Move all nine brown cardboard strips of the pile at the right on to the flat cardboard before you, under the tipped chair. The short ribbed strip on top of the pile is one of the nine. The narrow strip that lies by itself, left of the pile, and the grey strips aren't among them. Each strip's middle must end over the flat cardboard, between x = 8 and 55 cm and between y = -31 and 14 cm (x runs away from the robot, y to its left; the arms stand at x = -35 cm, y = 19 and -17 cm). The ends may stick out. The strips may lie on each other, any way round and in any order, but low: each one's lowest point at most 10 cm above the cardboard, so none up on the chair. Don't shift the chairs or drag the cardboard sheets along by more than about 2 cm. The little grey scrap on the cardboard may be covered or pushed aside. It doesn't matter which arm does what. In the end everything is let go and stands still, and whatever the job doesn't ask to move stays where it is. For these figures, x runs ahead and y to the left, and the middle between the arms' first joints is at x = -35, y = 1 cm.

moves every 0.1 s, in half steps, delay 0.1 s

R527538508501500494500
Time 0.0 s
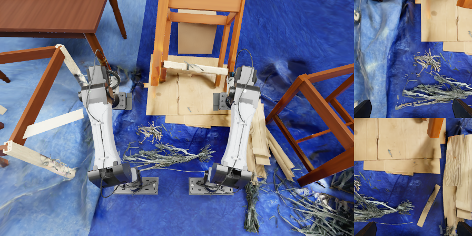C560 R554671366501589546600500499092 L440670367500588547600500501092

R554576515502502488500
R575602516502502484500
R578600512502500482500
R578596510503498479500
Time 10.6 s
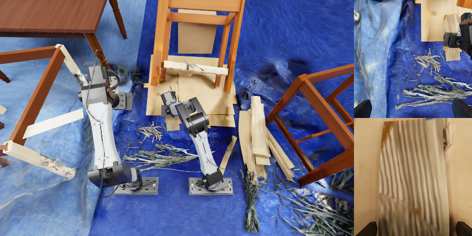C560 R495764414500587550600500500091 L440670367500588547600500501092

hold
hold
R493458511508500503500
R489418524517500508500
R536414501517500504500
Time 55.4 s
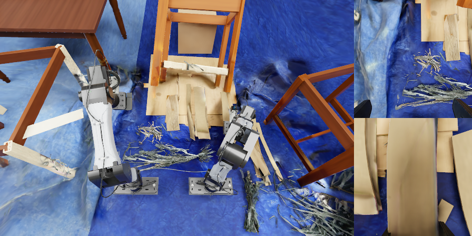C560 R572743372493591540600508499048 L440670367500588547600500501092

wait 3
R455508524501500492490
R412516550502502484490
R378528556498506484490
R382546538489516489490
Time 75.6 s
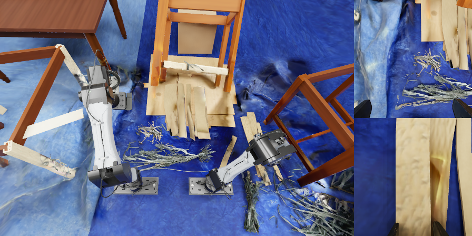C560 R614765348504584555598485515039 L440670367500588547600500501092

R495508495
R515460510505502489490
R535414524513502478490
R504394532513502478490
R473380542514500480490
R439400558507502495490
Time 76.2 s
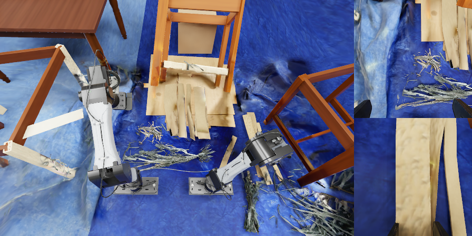C560 R614758349509582556597480513039 L440670367500588547600500501092

R427422570503508508490
R432438582500518514490
R437444587498524518490
R441446590497528521490
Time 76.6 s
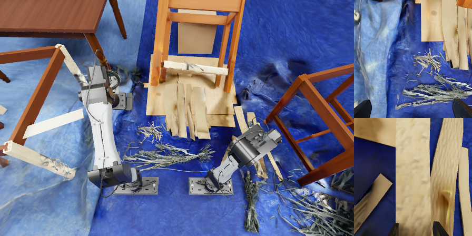C560 R599750360504584554598487513039 L440670367500588547600500501092

R450440597499530520490
R486436580507526507490
R511442555512520500490
R520452532512514496490
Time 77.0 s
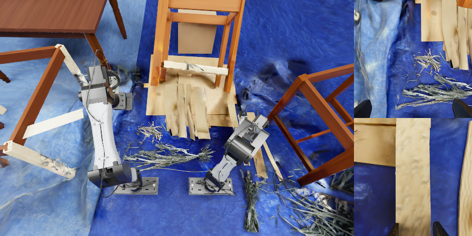C560 R588749369498588547600500504039 L440670367500588547600500501092

R522452529511506492490
R522452529513502490490
R522452531515500490490
R518456526513500490490
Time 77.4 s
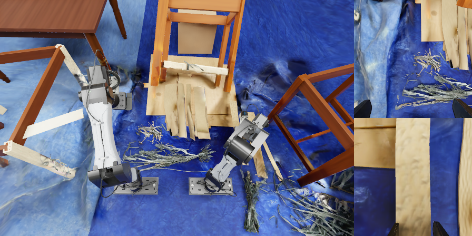C560 R589748370500588547600501499039 L440670367500588547600500501092

R513468519509500495490
R506484511506498497490
R501496506
hold
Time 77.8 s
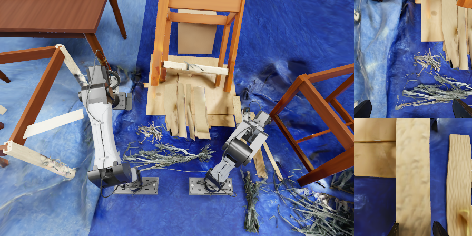C560 R591743373503586551600497499039 L440670367500588547600500501092

hold
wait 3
R446504521
R397510542504496499490
R353520546500498500490
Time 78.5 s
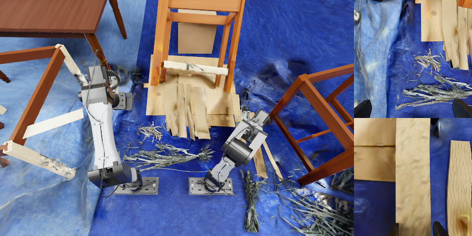C560 R587742377503584554600495502039 L440670367500588547600500501092

R347534530494506503490
R360538525490514503490
R370536523490518501490
R376538526490522501490
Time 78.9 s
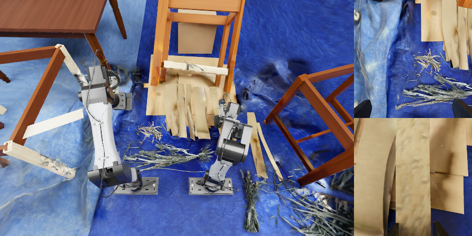C560 R559742389497582558599495512039 L440670367500588547600500501092

R378546526488524500490
R384544536488524498490
R386530551495524495490
R386526555497524494490
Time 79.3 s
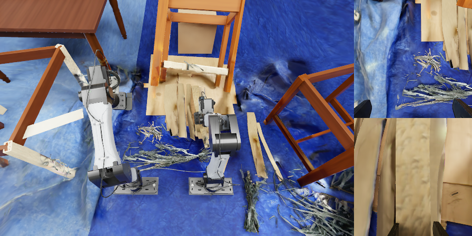C560 R533746395495583555599498513039 L440670367500588547600500501092

R385532549495524495490
R385534547495522493490
R386534551497522492490
R400552550499520492490
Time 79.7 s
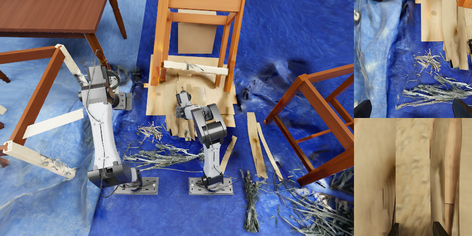C560 R508748405496584554599498511039 L440670367500588547600500501092

R415572544499518492490
R464574521497518490490
R500564502497516490490
R522542497499514490490
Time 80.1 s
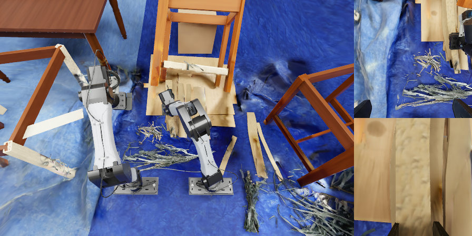C560 R491756412497584554600499508039 L440670367500588547600500501092

R522528501501512490490
R524528499499510490516
R524530497499510490516
R522528497499508490512
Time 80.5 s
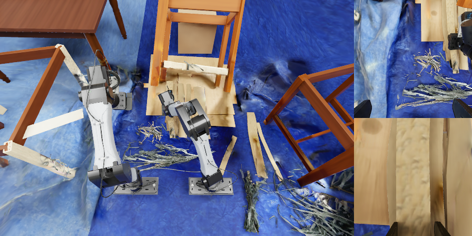C560 R492757412498584554600499506047 L440670367500588547600500501092

R522528497499508490500
R524528497497508490500
R524530497497508490500
R520524495497508490500
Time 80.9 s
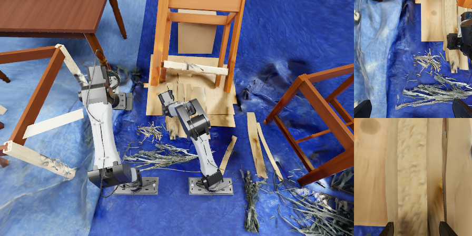C560 R492758412499584554600498505053 L440670367500588547600500501092

R512512498499506494500
R506502501
hold
hold
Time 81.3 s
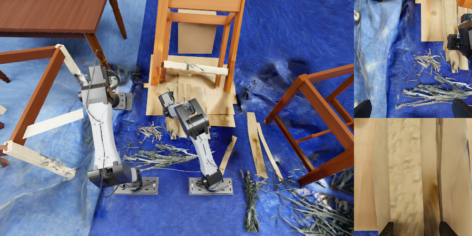C560 R494760412503584554600495502053 L440670367500588547600500501092

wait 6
R495460511508498503500
R491420521517498508500
R540418499515498506500
R589420472511498507500
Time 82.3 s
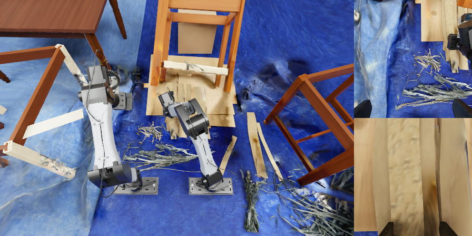C560 R494758412503583555600495502053 L440670367500588547600500501092

R630442448504498503500
R643468437498498502500
R634480428496492503506
R624480427496488503506
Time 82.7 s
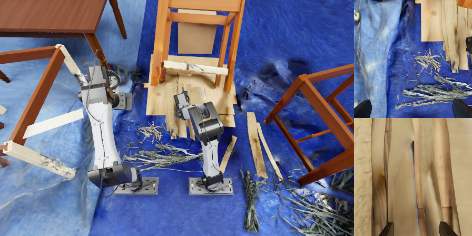C560 R516751405506582557600496496054 L440670367500588547600500501092

R622474429499488504505
R620474430499486504500
R618478430499484504500
R614480430499482504500
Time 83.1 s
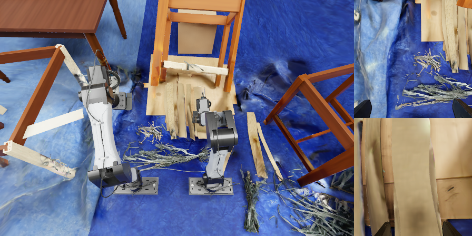C560 R541749394507584553600496493060 L440670367500588547600500501092

R611484427499482504500
R609486425499480504500
R607490425501480504507
R606492430504478503507
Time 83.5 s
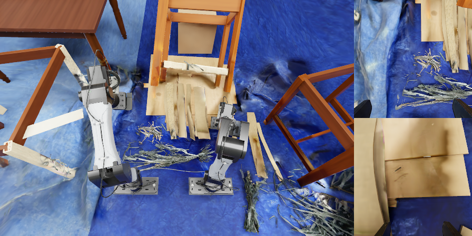C560 R565748383508586550599497490062 L440670367500588547600500501092

R604496430505478505506
R602496432507478505500
R605494442511478505500
R613492455512476502500
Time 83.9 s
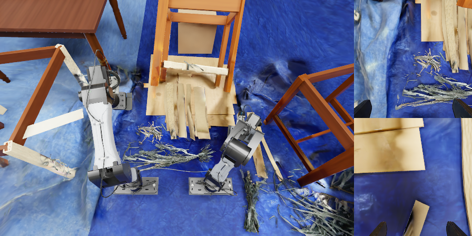C560 R587749369506588547599500489069 L440670367500588547600500501092

R615492457512476500500
R617492456514476498500
R593528468516478496500
R568564479516478496500
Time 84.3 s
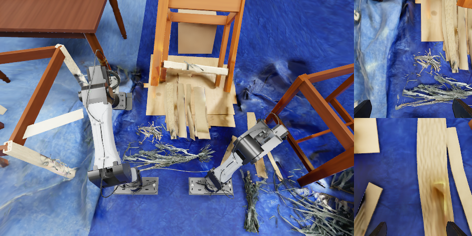C560 R609751358503588547599502490069 L440670367500588547600500501092

R524568495512480498500
R501548504510484501500
R496510515514488498500
R496494515514490498500
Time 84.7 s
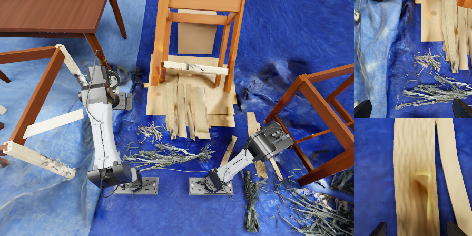C560 R616762355501588547600502495069 L440670367500588547600500501092

R494490513512492500500
R493490511510494501500
R495490509510494501500
R495490509510494501500
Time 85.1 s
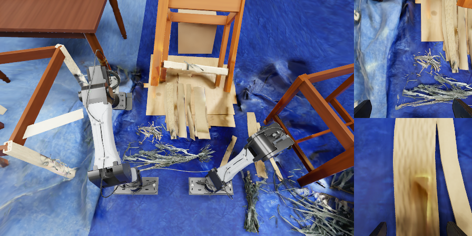C560 R616762356501588548600501496069 L440670367500588547600500501092

R495492509510494501500
R497494504506496499500
R496496503
hold
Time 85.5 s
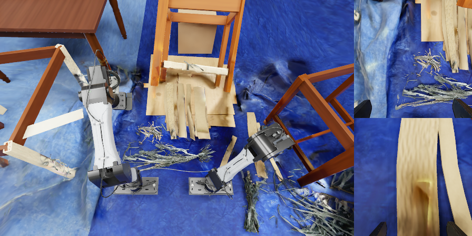C560 R615762357499586552600501499069 L440670367500588547600500501092

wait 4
R497500496
hold
hold
hold
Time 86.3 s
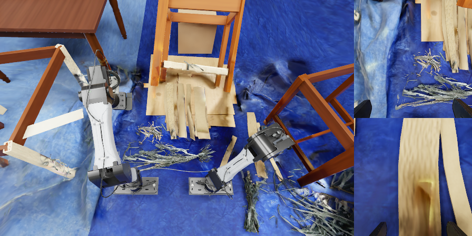C560 R615762357499585552600502499069 L440670367500588547600500501092

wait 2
R504512499
R504526499
R502534498
R491544493497502506500
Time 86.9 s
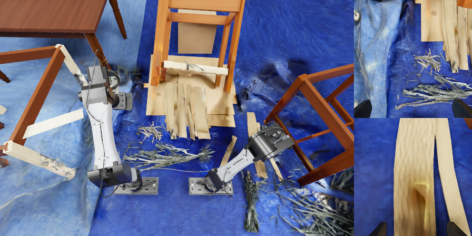C560 R617761358502584553600498499069 L440670367500588547600500501092

R487542492495500509500
R487534492495500509500
R489526493497500506500
R491522495497500506500
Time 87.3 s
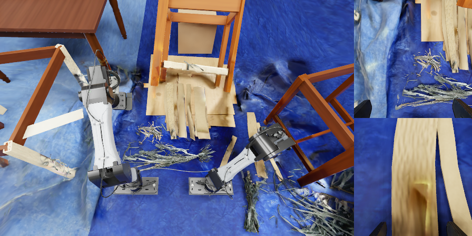C560 R616764357501585553600499499069 L440670367500588547600500501092

R491522495497500506500
R491522495497500506500
R493518495497500504469
R498508498498500502469
